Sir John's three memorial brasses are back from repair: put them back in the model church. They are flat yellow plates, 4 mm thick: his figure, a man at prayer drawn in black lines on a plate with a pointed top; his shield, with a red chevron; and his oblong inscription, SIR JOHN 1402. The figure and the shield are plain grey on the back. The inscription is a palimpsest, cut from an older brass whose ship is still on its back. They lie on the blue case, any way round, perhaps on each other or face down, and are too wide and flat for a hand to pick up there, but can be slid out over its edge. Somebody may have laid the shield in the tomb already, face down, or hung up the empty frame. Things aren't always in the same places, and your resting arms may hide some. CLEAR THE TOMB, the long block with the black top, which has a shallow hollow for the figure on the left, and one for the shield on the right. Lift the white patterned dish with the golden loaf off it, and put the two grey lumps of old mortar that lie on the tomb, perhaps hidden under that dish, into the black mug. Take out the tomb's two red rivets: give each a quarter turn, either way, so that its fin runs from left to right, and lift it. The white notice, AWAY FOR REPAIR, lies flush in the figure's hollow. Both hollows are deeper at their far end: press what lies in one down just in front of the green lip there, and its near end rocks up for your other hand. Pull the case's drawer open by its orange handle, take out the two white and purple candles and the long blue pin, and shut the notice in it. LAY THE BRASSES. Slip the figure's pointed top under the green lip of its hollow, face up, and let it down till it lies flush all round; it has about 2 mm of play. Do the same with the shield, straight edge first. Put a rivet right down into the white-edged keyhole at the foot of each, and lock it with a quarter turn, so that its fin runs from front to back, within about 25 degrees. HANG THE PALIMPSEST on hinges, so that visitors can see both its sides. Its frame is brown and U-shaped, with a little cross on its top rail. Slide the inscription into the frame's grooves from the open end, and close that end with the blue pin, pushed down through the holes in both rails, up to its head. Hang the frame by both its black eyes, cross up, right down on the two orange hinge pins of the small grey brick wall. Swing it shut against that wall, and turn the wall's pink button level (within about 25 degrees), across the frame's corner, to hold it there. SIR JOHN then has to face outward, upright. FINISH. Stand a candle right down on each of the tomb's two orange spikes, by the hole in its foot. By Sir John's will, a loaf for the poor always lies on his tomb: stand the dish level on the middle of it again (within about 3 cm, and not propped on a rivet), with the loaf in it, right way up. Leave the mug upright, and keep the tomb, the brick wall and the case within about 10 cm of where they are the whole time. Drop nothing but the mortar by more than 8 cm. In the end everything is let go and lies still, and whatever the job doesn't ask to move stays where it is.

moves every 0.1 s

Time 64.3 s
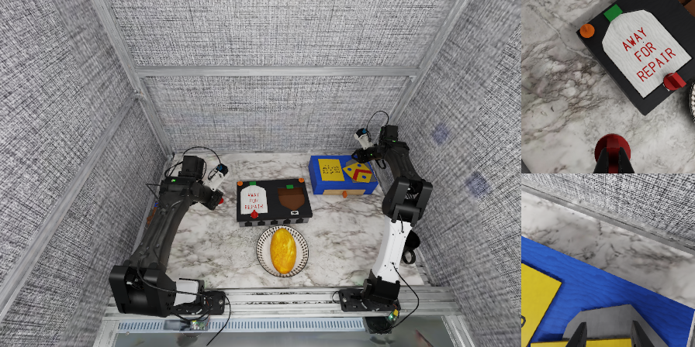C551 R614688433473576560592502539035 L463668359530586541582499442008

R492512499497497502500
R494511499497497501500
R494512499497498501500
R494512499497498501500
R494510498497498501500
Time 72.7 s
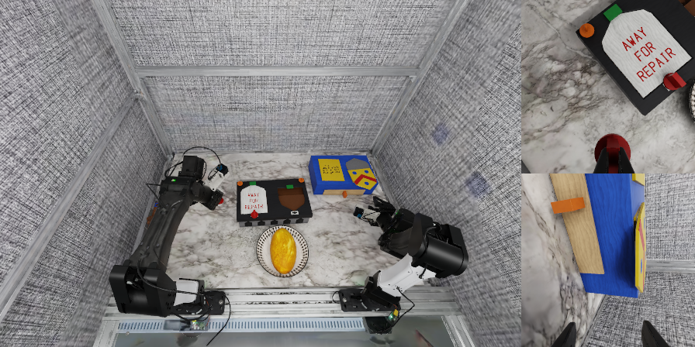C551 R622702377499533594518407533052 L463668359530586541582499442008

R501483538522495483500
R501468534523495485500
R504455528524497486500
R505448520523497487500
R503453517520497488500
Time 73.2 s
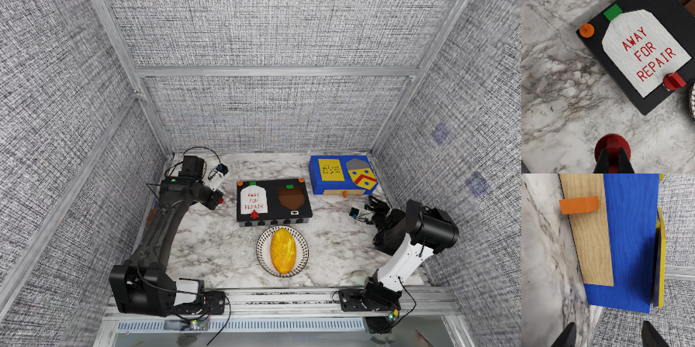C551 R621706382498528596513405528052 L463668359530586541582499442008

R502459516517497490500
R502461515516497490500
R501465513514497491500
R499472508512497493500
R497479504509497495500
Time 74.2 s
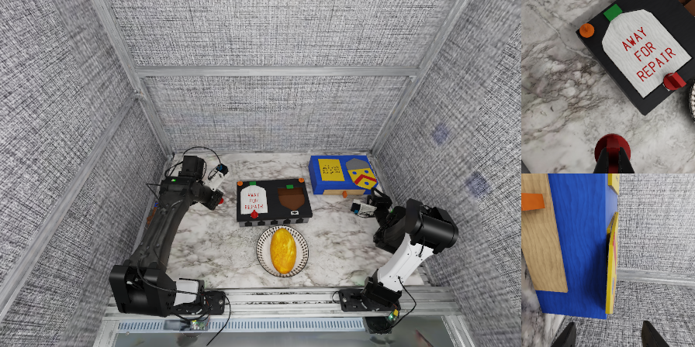C551 R621695386497514599503401514052 L463668359530586541582499442008

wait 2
R501500505
R501499511
R502500511
R503503511
R503508509497502502500
R503509510496503502500
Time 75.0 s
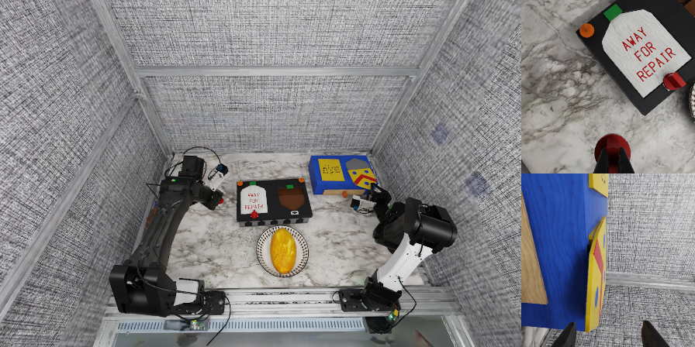C551 R621692390496510599501401510052 L463668359530586541582499442008

R503511507496503502500
R504513506495503503500
R504514506495503503500
R504513508495502503500
R503512509495502503500
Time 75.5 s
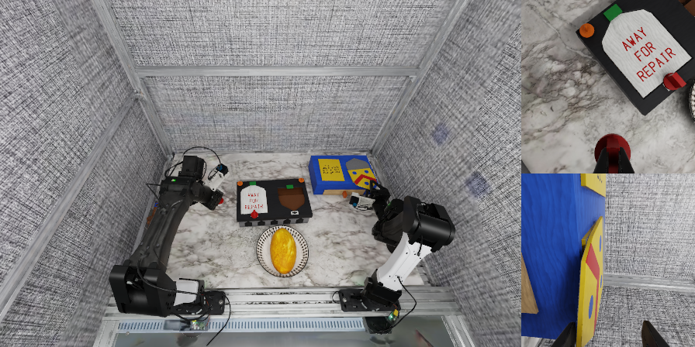C551 R621691393496510599501401510052 L463668359530586541582499442008

R503513506495502503500
R503514503495502503500
R503515500495502503500
R503514500496502503500
R503513500496502503500
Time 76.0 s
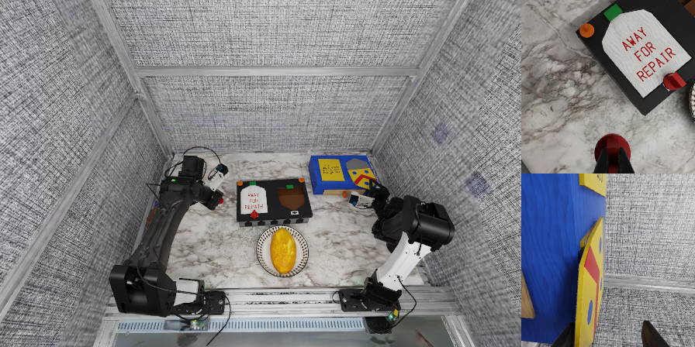C551 R621692394496511599501401511052 L463668359530586541582499442008

R503513500496502503500
R503509500497502502500
R502505500498501502500
R502503500
hold
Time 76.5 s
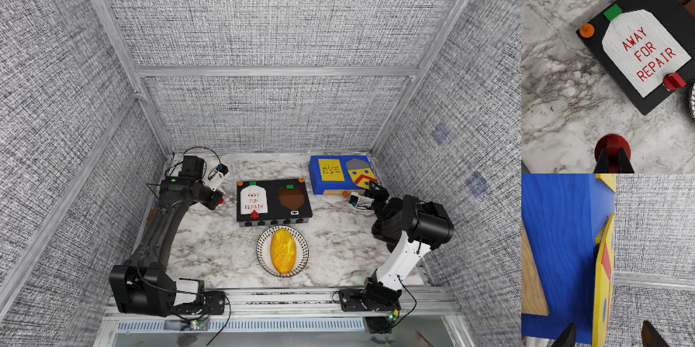C551 R621695394498514599504401514052 L463668359530586541582499442008

hold
hold
hold
hold
R500499500500500500460
R499499500500500500460
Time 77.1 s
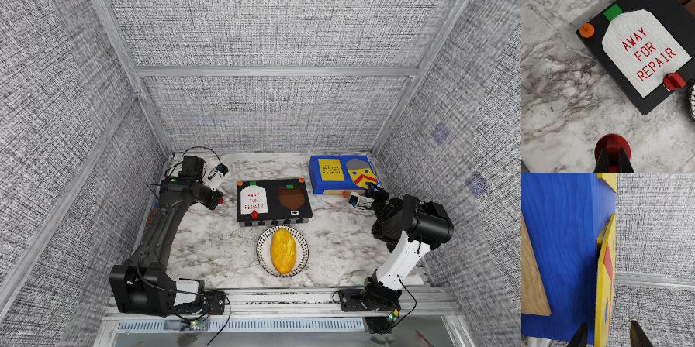C551 R621695394498514599504401515024 L463668359530586541582499442008

R499499500500500500467
R500499500501500500487
hold
R500503499
R499503499
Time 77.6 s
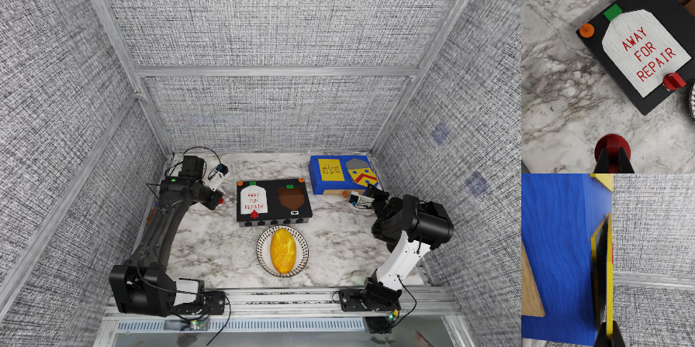C551 R622694395498513599504401513004 L463668359530586541582499442008

R499503499
R499503499
R500503498
R500503498
R500503499
R499503499
R499503499
R499503499
R500503499
R500503499
R500503499
R499503499
R500503499
R500503500
R500503500
R500503500
R500503500
R500503500
R499502500
R500502500
R500502500
R500502500
R500502500
R500502500
R500502500
R500502500
R500491495
R500480490
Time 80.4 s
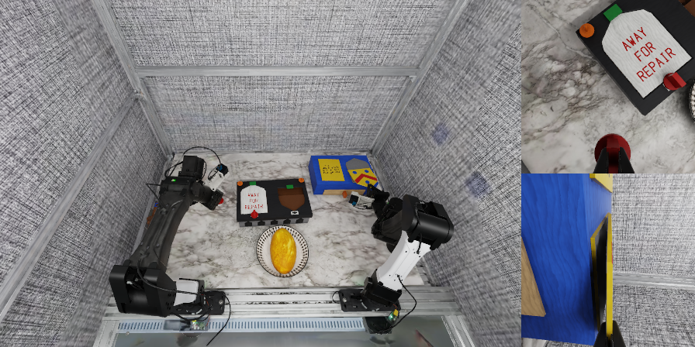C551 R621694394498514599504401514004 L463668359530586541582499442008

R493475481497501501497
R485474474497501502497
R479476470497503502497
R476478469497504502497
R481481479499503501497
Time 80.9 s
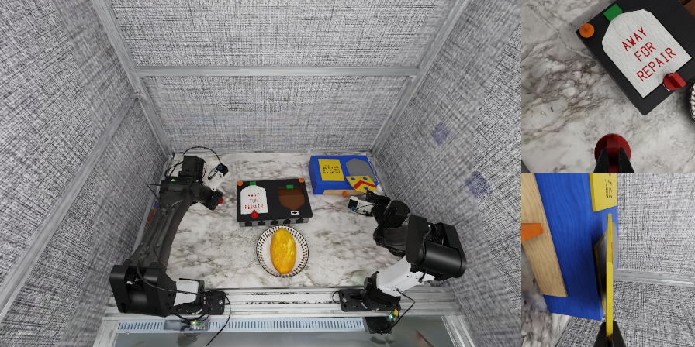C551 R615690382499525597510404525004 L463668359530586541582499442008

R482482480499504501497
R480483478498505502497
R479484478498505502497
R476486477497505502497
R475486479497507501497
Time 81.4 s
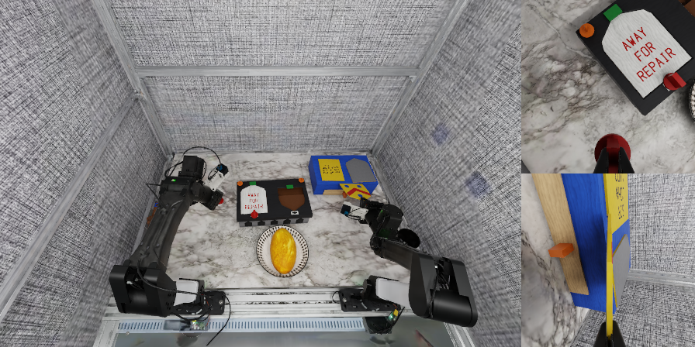C551 R604690372501536593514407535004 L463668359530586541582499442008

R471482478497507501497
R484479486501507500497
R486479488501508499497
R482478489501509498497
R470470488503508498497
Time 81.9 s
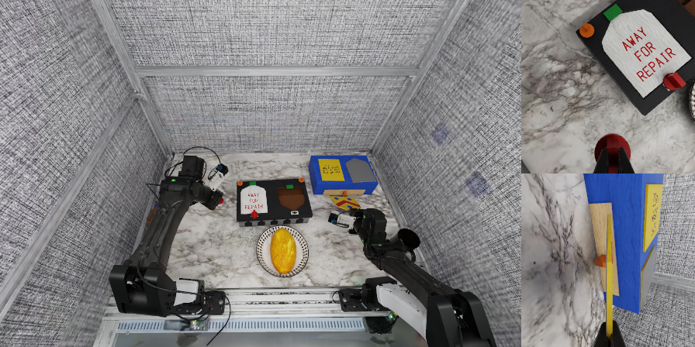C551 R592694362504550586512414550004 L463668359530586541582499442008

R481462497508508500497
R483461499509510500497
R480464499509510499497
R466463497509507499497
R477463502511507501497
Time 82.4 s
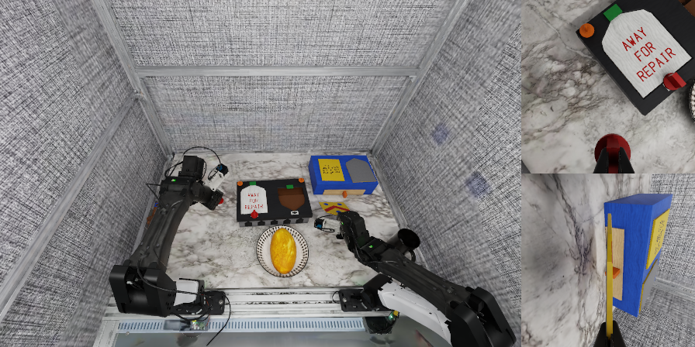C551 R579692356508555583505417555004 L463668359530586541582499442008

R478464505512509502497
R473466505512508501497
R459464504512505501497
R469463507514505504497
R471465509514505505497
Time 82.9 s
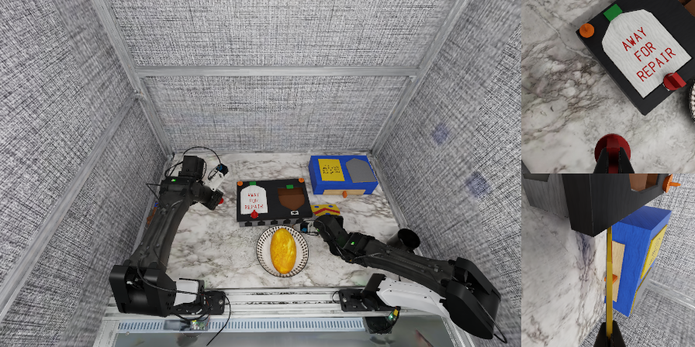C551 R568691353516555582498417556004 L463668359530586541582499442008

R465467510515504505497
R451468511515501504497
R457469512514499508497
R446470516513494514497
R434472520513489518497
